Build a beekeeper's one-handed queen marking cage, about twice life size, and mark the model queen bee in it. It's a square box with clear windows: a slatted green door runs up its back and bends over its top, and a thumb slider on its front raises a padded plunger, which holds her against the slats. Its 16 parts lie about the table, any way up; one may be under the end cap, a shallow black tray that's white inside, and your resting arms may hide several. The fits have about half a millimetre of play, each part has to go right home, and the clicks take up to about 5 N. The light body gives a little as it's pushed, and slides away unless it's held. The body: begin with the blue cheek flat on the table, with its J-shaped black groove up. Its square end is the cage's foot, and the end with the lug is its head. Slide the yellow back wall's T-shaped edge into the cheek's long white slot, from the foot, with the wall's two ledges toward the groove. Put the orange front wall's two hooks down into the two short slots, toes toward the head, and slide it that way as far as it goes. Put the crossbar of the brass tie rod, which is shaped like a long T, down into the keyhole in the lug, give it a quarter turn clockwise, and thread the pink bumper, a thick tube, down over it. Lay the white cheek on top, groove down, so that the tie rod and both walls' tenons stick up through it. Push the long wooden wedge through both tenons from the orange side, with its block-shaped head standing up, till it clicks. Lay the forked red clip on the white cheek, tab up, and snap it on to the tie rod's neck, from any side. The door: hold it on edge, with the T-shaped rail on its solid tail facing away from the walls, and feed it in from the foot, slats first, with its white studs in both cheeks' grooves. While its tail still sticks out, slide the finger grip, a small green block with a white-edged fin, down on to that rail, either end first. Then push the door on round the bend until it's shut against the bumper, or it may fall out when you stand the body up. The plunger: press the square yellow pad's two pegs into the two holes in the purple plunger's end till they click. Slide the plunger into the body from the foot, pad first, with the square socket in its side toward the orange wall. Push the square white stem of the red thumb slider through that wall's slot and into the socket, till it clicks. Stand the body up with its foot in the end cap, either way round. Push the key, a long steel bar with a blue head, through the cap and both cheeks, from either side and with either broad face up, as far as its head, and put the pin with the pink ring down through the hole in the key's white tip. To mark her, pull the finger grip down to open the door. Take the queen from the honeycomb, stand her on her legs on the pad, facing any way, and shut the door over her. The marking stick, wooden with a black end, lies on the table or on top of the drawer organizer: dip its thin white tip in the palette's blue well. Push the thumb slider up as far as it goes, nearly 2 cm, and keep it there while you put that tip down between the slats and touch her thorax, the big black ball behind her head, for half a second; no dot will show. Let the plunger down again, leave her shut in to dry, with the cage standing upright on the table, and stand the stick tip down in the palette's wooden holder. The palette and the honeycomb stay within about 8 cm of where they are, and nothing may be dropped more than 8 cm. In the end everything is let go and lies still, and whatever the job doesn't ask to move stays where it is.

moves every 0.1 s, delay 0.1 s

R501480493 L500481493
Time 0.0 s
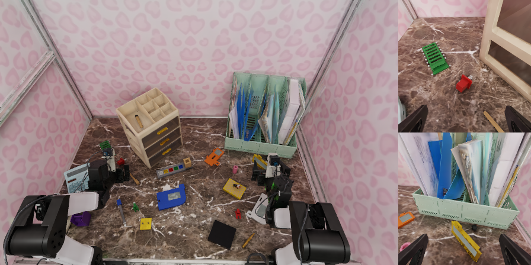C550 R568693371505518598600492497097 L407709376493554584600505505096

R501460485498500500500 L499462486
R500456480493499500500 L500452478495502500500
R500469480485498500500 L501454474490504500500
R499502487479498500500 L502478477486504500500
R500524484471497500500 L502494468478506500500
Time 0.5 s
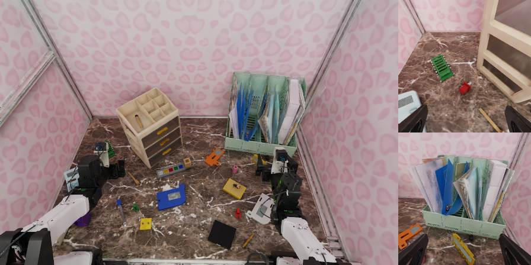C550 R567673366504514599600492497097 L408691372494551586600504504096

R499525480468496500500 L504499461473508500500
R499512483476497500500 L503497468479507500500
R498500481479496500500 L504487466481508499500
R498503478476496500500 L505488461478508499500
R498503481480497500500 L504491468481507499500
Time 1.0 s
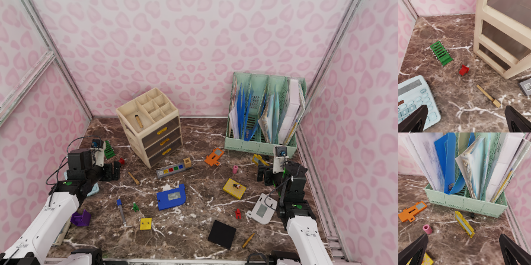C550 R567678361501543590600493502097 L408685363499569572600505496096

R498499479480496499500 L505485465481508499500
R498501475477496500500 L506485460478509499500
R498499480482496500500 L505488467482507499500
R498498480482497500500 L505488466482507499500
R498502479481496500500 L505494464480507498500
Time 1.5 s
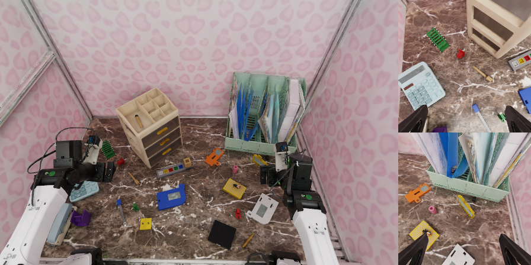C550 R567676356499562578600493507097 L409676354504581559599504488096

R498499480481497500500 L504491465481507498500
R499497485487497500500 L504493474486505498500
R498498482485497501500 L504500480490504498500
R498498480483497501500 L503504486492503499500
R498494481483497501500 L502502491495502499500
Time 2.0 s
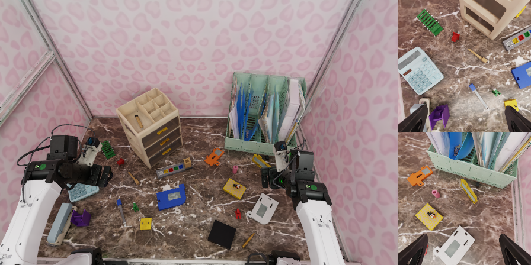C550 R567676350497576564599495511097 L409673346506589545598502482096

R498495484488497500500 L502499495497501499500
R499498484489498501500 L501498497
R499498484489498501500 L501498498
R499495486489498501500
R499493487489497501500
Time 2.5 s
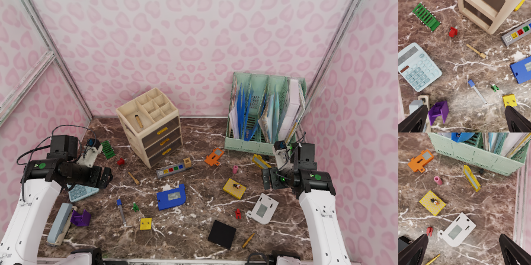C550 R567675346495585552599497513097 L409673344507590542598501481096

R498494486489497501500
R498496488491498501500
R498497490494498501500
R499497492497499501500
R499496495
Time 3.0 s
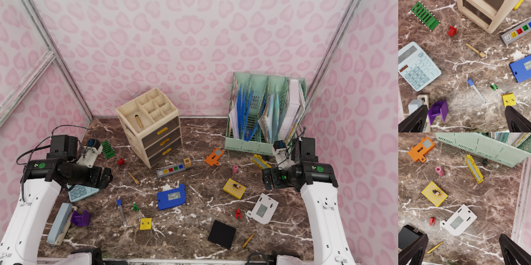C550 R566675343494590543599499515097 L410673344508591542598500481096

R499495497
R499495498
R499495498
R499497499
hold
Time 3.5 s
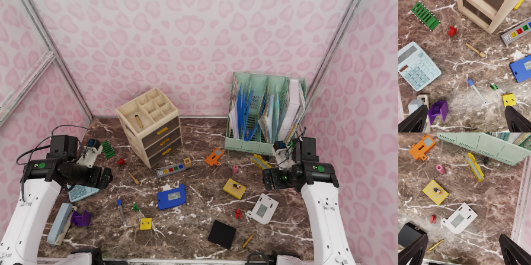C550 R566674342494590542599500516097 L410673344508591542598500481096

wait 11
R500500500
hold
hold
hold
hold
hold
L513507500498507502500
L527515501496513504500
L528516501495514504500
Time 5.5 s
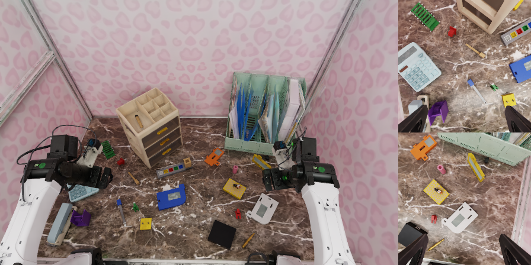C550 R566674342493590542599500516097 L411674345508591541598501478096

L529521499494515505500
L528526498493515506500
L523523497494513506500
L526525497493515506500
L527525497494516507500
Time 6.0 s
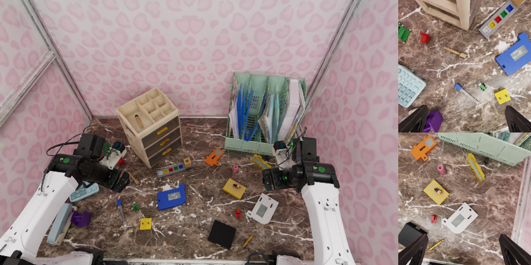C550 R566674342493590543599500516097 L424679346513593534591502458096

L523522497494514507500
L526524496494515507500
L527525497494516507500
L522521497495514506500
L525522497494516507500
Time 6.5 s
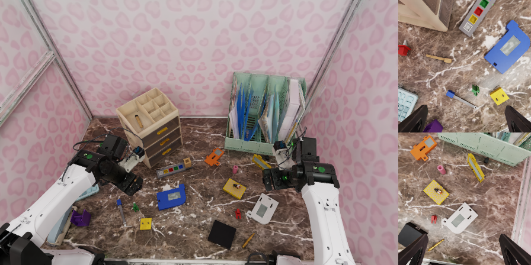C550 R566673342493590543599500516097 L436687346513596525580505441096

L528522497495517507500
L523517498496515506500
L526517499496516506500
L528516501496517506500
L524514501497514506500
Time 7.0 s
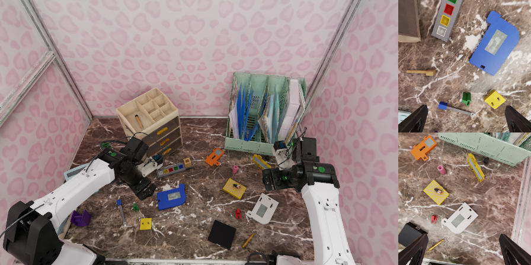C550 R566673342493590543599500516097 L446694346511598516567505426096

L527518498495517506500
L527518497495518507500
L522515498496515506500
L525518495494517507500
L526519495494518508500
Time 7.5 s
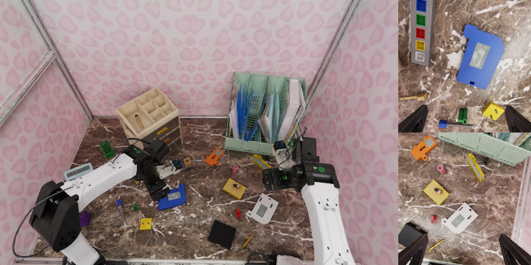C550 R566673342493590543599500516097 L459701347509599510550504413096

L521515496495515507500
L519517492494516507500
L515515492494514507500
L516515494494514507500
L511514491494512507500
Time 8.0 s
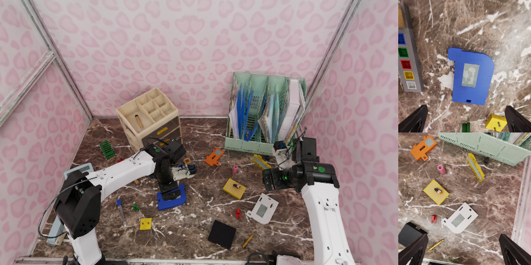C550 R566674342493590542599500516097 L470706349506600505534503406096

L503515488494509507500
L497515488495506506500
L495515489496504505500
L495516490496503505500
L495517489496503505500
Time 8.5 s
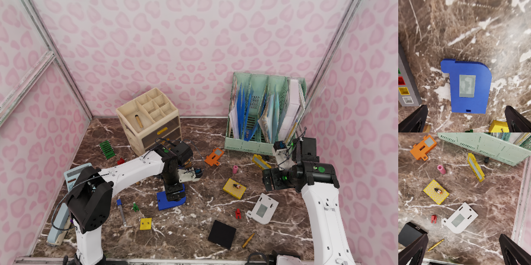C550 R566674342493590542599500516097 L473709349504600503526502404096

L494519488496502505500
L494520487496502505500
L494518488496502505500
L494515489496502505500
L494513488496502505500
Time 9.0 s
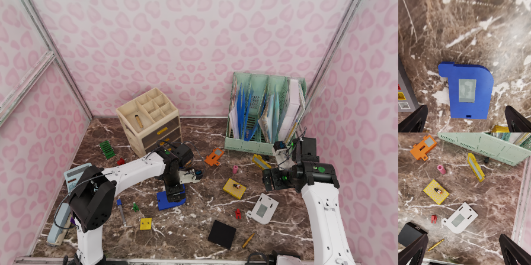C550 R566674342493590542599500516097 L474712349504600503526502403096

L493511488496502505500
L493510487496502505500
L493510487496502505500
L493510487496502505500
L493509489497502505500
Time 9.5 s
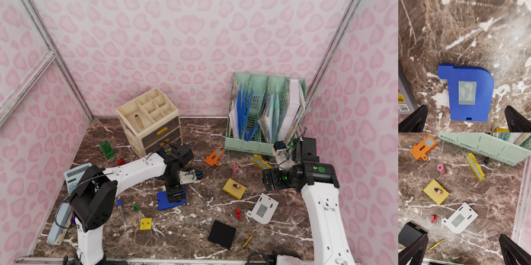C550 R566674342493590542599500516097 L474714348504600503525501403096

L494506493497501504500
L495502495498501503500
L497500497
L498499499
hold
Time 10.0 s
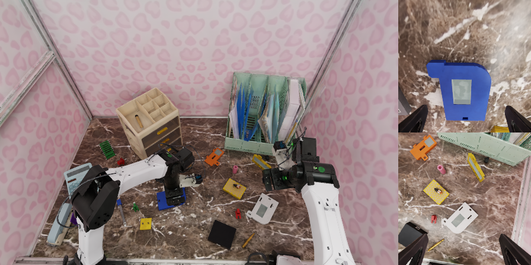C550 R566674342493590542599500516097 L472716346500600500524500403096

hold
hold
hold
hold
hold
hold
L501499501
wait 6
L501507502
L500513502
L500518503500499499500
L499521502
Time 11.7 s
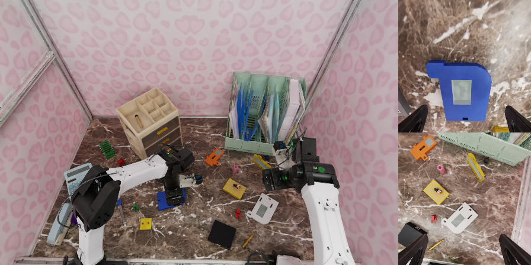C550 R566674342493590542599500516097 L472716346500600500524500403096

L499519501
L499517501
L499515501
L498515500
L498515500
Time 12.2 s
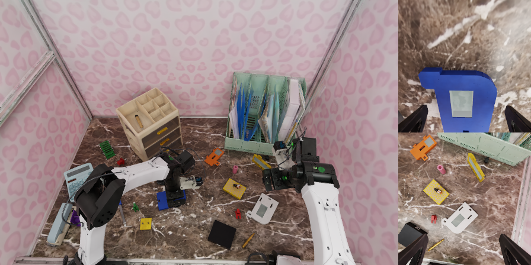C550 R566674342493590542599500516097 L473721347500600500523500403096

L498515500
L498512500
L498509500
L498507500
L498507499
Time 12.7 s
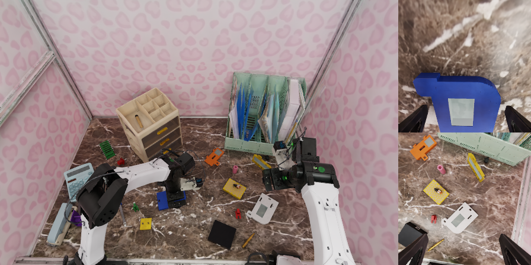C550 R566674342493590542599500516097 L473724347500600500523500403096

L497507499
L497507499
L497506499
L499503499
hold
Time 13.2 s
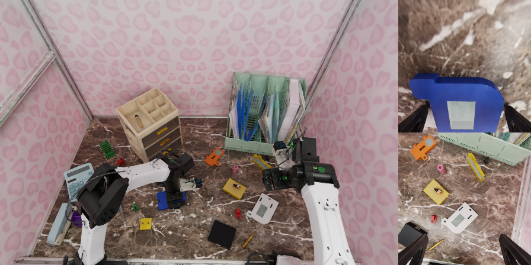C550 R566674342493590542599500516097 L472725347500600500524500403096

hold
hold
L500500499500500500466
L500500499500500500466
L500499500500500500482
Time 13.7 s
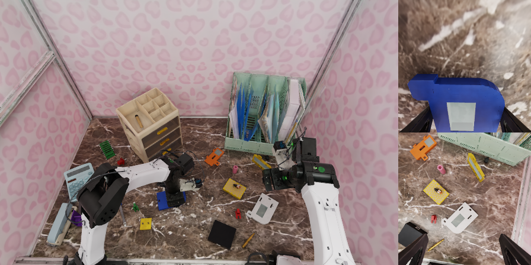C550 R566674342493590542599500516097 L472726347500600500524500403078

L500499500500499500488
L500499500500499500488
L500499500500500500488
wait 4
R487501502495500505500 L500484500
R475501503491500510500 L500469500
R471500503489500511500 L500463500
R462497504487501515500 L503457502507501495490
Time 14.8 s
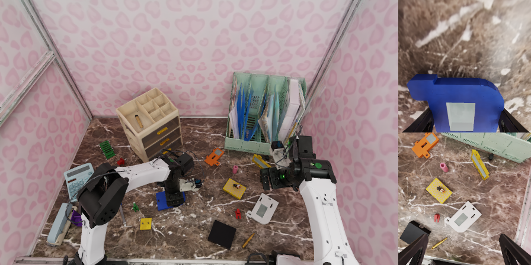C550 R563675343490592537599504516097 L472724346499600498524498403076

R457495502486502518500 L505456501513503491490
R451495502483502521500 L505458500518505488490
R449496501481503522500 L506463502522506487490
R448496500480503523500 L509467506524507486490
R447495500480503523500 L512467510526507486490
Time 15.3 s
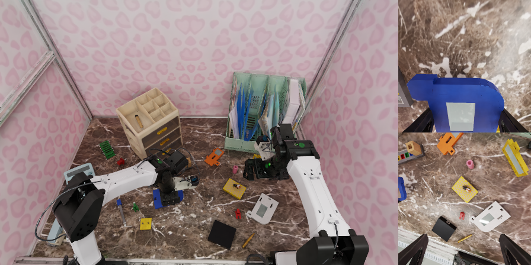C550 R547676346471594520595526514097 L470712343509599510521508403076

R447494499480503523500 L513465514527506484490
R446493500480503523500 L514463515528506484490
R446492500479503524500 L515461515529506483490
R446492500479503524500 L516459516530506483490
R446491500479503524500 L516458516530506482490
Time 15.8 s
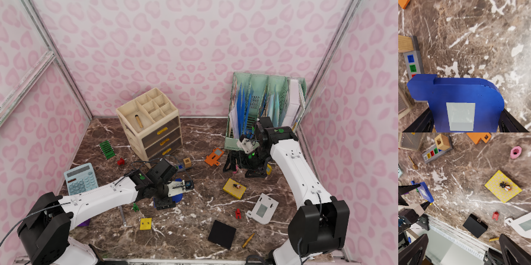C550 R529677349449586501586551503097 L471705342526592531517527405076

R446490500479502524500 L516456517530506482490
R446488502479502524500 L516454516530506482490
R446488504479502524500 L517452516531506481490
R446487505479502524500 L517450515531506481490
R446487505479502525500 L516448515532506480490
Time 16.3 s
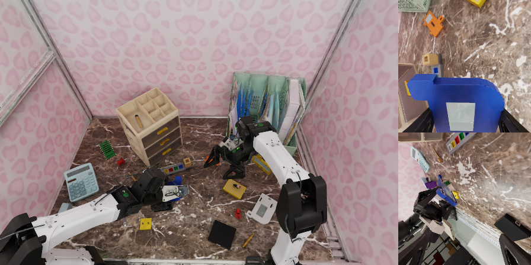C550 R510677351429568483570570486097 L472698342543576549516547413076

R446486506480502525500 L515445515532505480490
R447486506480502525500 L514443514532505479490
R448485507480502525500 L514440513532505479490
R451484508481502524500 L514440512531505479490
R462485507485501519500 L513445510527504481490
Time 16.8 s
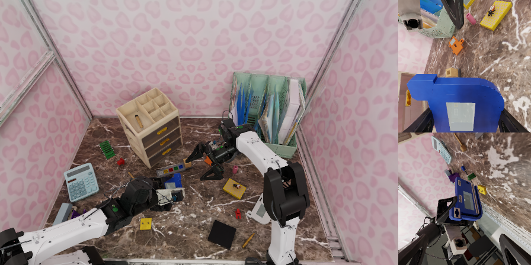C550 R492677353414543472550580468097 L473691343557554562519565427076

R469490503488501515500 L513446509525504482490
R474495499490500511500 L511448507523504483490
R476498496492500508500 L509449506522504484490
R478494497495499507500 L507451505521503485490
R483491498497499507500 L506453506519502486490
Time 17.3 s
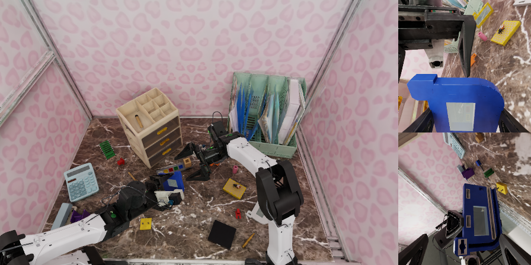C550 R481678353409529470540581457097 L475686343565537566522574437076

R489489499498499506500 L505454505519502486490
R494490498499499505500 L504454505519502485490
R496490497499498504500 L504455504519502485490
R497490496499498504500 L504455503519502485490
R498490495499498504500 L504455503519502486490
